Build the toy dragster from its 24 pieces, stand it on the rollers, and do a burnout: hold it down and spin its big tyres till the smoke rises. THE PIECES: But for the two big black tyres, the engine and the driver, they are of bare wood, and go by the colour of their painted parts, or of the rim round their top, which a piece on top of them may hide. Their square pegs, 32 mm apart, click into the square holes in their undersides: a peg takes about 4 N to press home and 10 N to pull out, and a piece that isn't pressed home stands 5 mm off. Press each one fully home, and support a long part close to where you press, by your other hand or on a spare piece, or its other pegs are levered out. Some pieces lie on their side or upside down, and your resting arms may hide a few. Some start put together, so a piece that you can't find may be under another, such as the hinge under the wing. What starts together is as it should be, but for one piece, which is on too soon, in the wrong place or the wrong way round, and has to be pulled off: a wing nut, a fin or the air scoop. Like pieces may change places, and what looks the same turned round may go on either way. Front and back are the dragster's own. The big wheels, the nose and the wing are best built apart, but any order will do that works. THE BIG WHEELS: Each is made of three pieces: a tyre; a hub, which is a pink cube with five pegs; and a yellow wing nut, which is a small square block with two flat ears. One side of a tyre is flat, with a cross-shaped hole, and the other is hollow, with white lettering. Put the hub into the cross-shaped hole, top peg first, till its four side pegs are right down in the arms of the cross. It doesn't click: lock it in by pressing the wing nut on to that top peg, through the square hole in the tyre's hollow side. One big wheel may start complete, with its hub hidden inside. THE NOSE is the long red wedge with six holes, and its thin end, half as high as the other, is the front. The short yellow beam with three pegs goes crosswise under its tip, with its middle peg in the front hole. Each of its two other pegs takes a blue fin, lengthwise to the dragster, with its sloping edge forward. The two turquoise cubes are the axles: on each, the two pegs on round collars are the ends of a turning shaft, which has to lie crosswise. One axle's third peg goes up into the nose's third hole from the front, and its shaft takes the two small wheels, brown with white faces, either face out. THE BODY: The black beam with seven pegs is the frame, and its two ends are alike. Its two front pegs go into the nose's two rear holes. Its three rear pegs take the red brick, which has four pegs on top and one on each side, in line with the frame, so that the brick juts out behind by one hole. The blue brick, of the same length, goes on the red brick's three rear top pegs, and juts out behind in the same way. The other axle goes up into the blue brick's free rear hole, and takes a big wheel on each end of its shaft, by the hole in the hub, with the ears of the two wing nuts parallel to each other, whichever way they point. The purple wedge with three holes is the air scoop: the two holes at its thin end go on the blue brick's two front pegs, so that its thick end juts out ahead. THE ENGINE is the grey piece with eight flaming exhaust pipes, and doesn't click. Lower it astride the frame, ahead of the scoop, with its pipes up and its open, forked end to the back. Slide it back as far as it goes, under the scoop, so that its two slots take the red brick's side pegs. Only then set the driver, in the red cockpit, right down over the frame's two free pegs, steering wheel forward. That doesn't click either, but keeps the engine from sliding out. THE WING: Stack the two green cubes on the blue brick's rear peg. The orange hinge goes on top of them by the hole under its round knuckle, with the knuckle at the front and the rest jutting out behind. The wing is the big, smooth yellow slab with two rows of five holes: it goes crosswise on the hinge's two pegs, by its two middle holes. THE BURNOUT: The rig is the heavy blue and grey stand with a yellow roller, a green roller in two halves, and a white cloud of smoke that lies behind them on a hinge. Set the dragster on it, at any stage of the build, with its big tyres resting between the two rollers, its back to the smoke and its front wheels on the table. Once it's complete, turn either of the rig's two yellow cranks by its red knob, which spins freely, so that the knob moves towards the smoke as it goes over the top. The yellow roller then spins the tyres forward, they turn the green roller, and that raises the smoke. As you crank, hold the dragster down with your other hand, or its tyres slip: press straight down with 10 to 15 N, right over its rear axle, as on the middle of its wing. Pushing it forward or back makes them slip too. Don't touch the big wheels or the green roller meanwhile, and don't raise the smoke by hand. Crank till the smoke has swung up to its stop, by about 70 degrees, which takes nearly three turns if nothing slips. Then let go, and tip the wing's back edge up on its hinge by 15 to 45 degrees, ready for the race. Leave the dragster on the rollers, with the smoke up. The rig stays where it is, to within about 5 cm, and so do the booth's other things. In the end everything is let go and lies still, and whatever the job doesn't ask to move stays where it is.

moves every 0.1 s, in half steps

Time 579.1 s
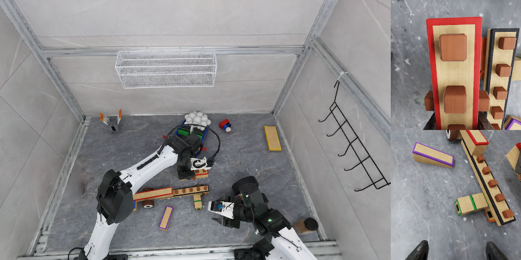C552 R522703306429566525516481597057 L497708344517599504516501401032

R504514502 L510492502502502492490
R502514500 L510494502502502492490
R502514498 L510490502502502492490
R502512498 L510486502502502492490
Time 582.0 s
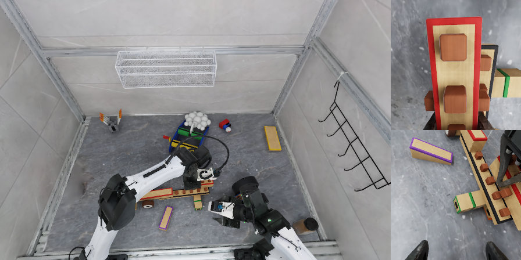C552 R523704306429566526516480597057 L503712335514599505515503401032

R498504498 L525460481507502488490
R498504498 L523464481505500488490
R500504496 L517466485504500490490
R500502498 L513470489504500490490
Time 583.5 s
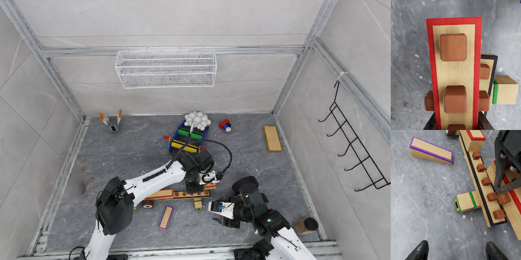C552 R523705306430566525516480597057 L506712332517598508516506401032

L508490496
L506492496
L506490496
L506490496
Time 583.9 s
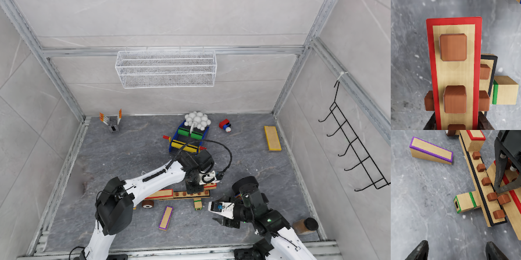C552 R523705306430566525516480597057 L506712332517598509516506401032

L506492496
L506490496
L506492496
L508486494
L508482494498500494490
L508484494498500494490
L508488494498500494490
L508490494498502494490
L508492494498502494490
L508490494498502494490
L508490494498502494490
L508492494498502494490
L508492494498502494490
L508492494498502494490
L508492494498502494490
L508492494498502494490
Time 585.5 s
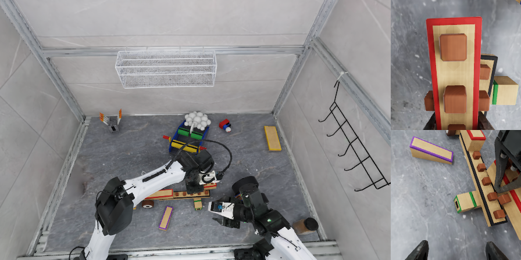C552 R523705306430566525516480597057 L506712332517598509516506402032

L508492494498502494490
L506492494
L504492494
L504492494
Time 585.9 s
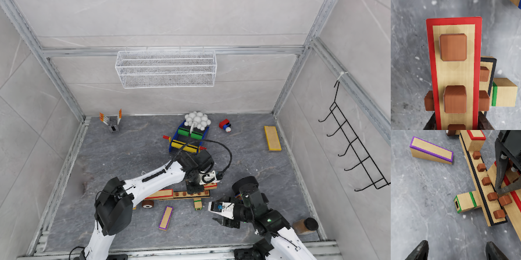C552 R523705306430566525516480597057 L507712332519598509516506401032

L502492494
L502492494
L502492494
L502492494
L502492494
L502492494
L502492494
L500492494
L498492498
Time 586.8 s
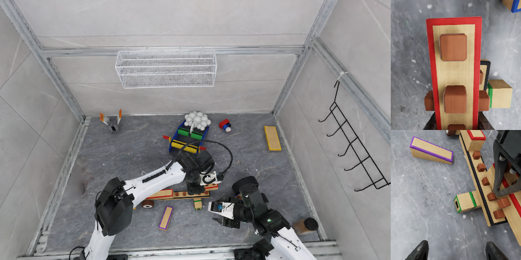C552 R523705306430566525516480597057 L508711331520598507515504401032

L496492504
L494492504
L494492504
L494488506
L492484508
L492486508
L492488508
L492490508
L492492508
L492492508
L492492508
L494492508
L494492506
L494492504
L494492504
L494492504
L494492504
L494492504
L496492504
L496492504
L496492504
L496492504
L496492504
L496488504
L496484506
L496486506
L498488506
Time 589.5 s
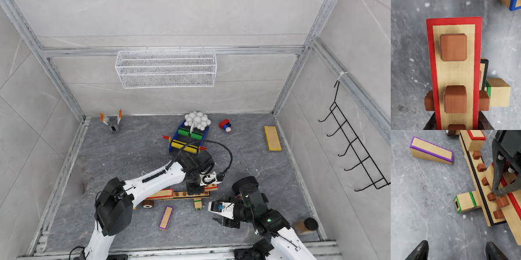C552 R523705306430566525516480597057 L507711331519598507515504401032

L498490506
L498492508
L498492508
L498492508
L498492506
L498492506
L500492506
L500492506
L500492506
L500492506
L500492506
L500492504
L500492504
L502492504
L502494504
L502496504
L502496504
L502496504
L502496504
L502496504
L502496504
L502496504
L502496504
L502496504
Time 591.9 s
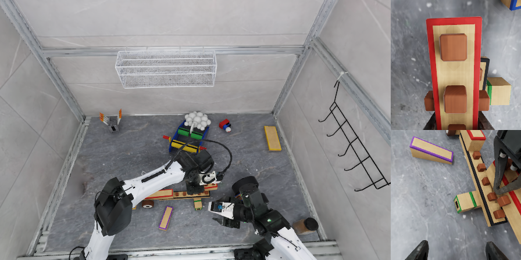C552 R523705306430566525516480597057 L507711331520598507515504401032

L500498504
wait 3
L500488498
L500478496500502500490
L502478490500506500490
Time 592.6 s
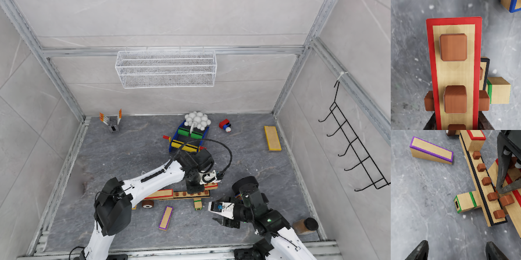C552 R523705306430566525516480597057 L507709331520598508515505401032

L503486482500508500490
L501496472500512502490
L501504470498512502490
L499510470498510504490
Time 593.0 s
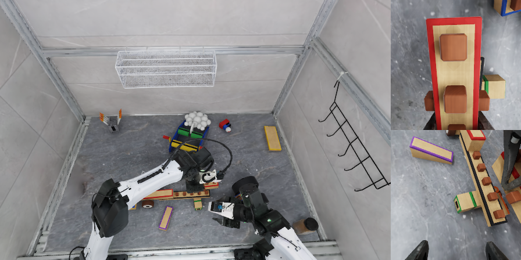C552 R523705306430566525516480597057 L507706331522597509511506401032

L499516472496510504490
L501520474496510504490
L501522478496508504490
L501524482496506502490
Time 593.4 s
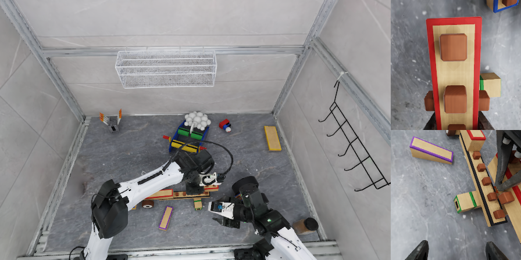C552 R523705306430566525516480597057 L507707329521597507508506401032

L503524484
L503524486
L505518488
L507514488
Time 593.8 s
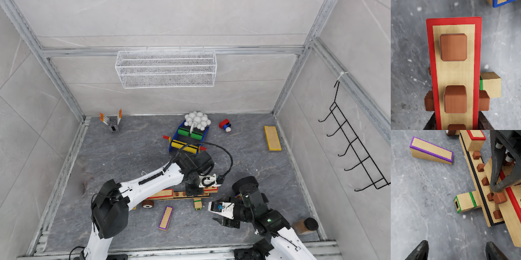C552 R523705306430566525516480597057 L507709328520598507508505400032

L507510488
L507510488
L505510488
L504508490
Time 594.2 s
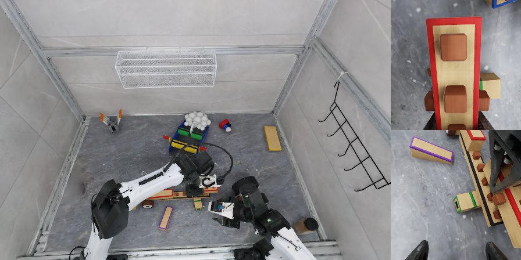C552 R523705306430566525516480597057 L507709328520598507507506400032

L504508490
L504508490
L504508490
L504508490
L504508490
L504508490
L504508490
L504508490
L504508490
L504508490
L502510490
L502508492
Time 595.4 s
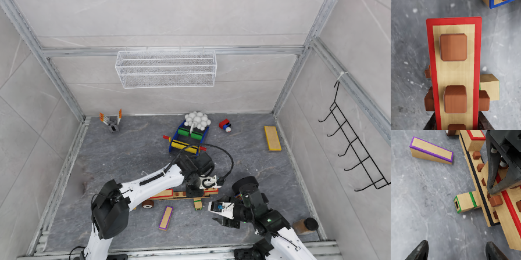C552 R523705306430566525516480597057 L507710327520598506507505400032

L502506496
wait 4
L500504498
L500506498
L498508498
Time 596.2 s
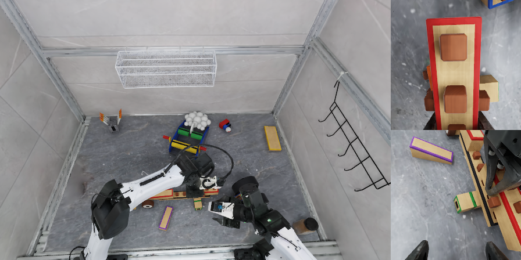C552 R523705306430566525516480597057 L507711327521598506506505400032

L500508500
L500508500
L500508500
L496512498500500502490
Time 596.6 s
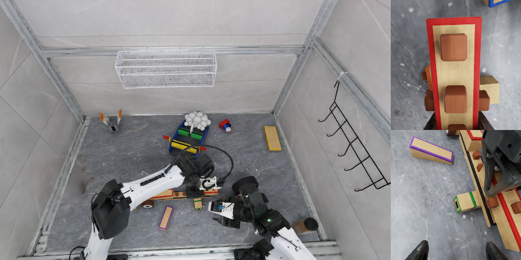C552 R523705306430566525516480597057 L507712327521598506506505400032

L496516498
L492520496498500506490
L488524493496500508490
L486528493496500510490
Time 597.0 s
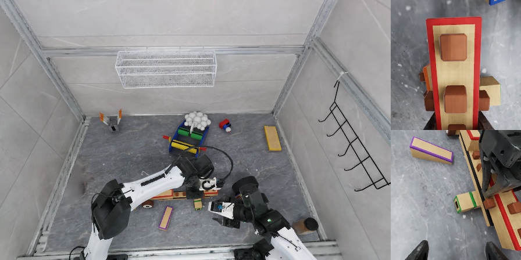C552 R523705306430566525516480597057 L507713326521598506506504400032

L482534491493500512490
L473546485491500518490
L463560478487500523490
L453574474485498529490
L443586467480498535490
L434598461478498539490
L426608455474500545490
L414618448472500551490
L416616450472500551490
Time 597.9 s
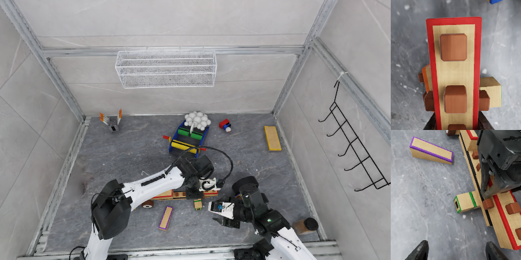C552 R523705306430566525516480597057 L507714326521598506506505400032

L416616450472498551490
L416612450472498549490
L418608450472498549490
L418608450472498549490
L418608450472498549490
L418610450472498549490
L418608450472498549490
L418610450472498549490
L418610450472498549490
L418608450472498549490
L418608450472500549490
L418610450472498549490
L500500500500500500490
hold
L498504498
L496506498
L496506498498500502515
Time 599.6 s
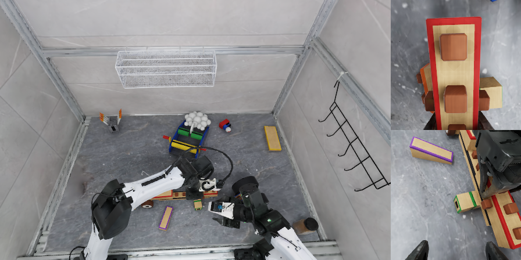C552 R523705306430566525516480597057 L507714326521598506506505400032

L496506498498500502515
L496506498498500502513
L496506498
L496506498
L494506498
L496506498
